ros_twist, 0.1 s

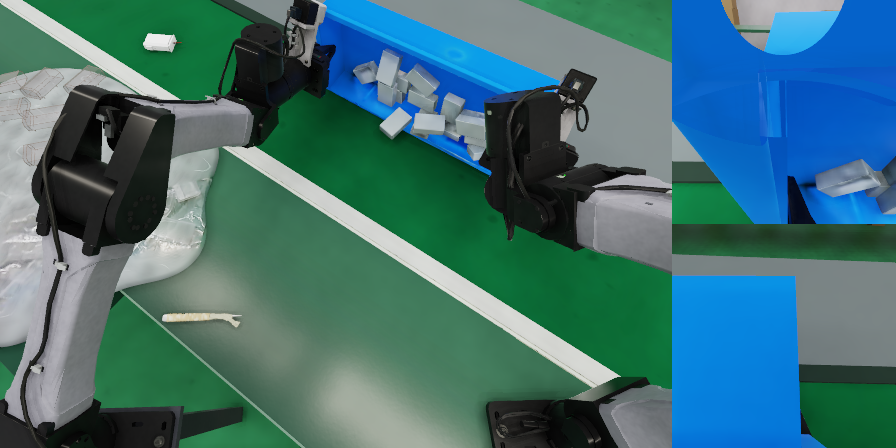R 380 -308 121, 70 -54 -46, -59 -80 4, 5. L 623 -8 85, 78 -61 -17, -61 -79 2, 4. Camera 50 -3 557, 42 -2 -91, -3 -100 1

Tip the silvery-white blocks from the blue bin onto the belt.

right_twist: {linear: {x: -0.032, y: 0.019, z: 0.000}, angular: {x: -0.22, y: -0.28, z: -0.03}}
right_gripper: {position: 0.000}
left_twist: {linear: {x: -0.023, y: 0.017, z: 0.015}, angular: {x: -0.23, y: -0.36, z: 0.01}}
left_gripper: {position: 0.000}
